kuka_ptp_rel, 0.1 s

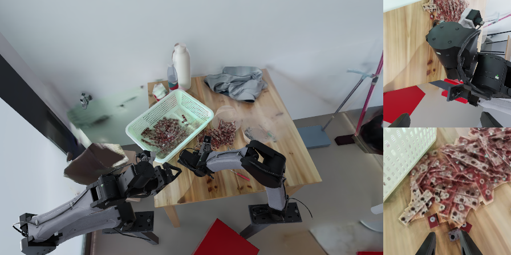R joints 61 111 64 -25 47 71, 287 -36 30, 72 -18 -66, -28 -96 -4, 29. L joints -67 36 46 -48 -5 -84, 110 106 216, 39 -67 -62, 15 -62 77, 79. Camera -182 35 976, 55 -1 -84, -5 -100 -2

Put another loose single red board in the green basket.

R: PTP_REL {A1 0.04, A2 -0.01, A3 -0.14, A4 0.87, A5 -0.22, A6 0.18}
R: GRIP(29.7)
L: GRIP(79.8)
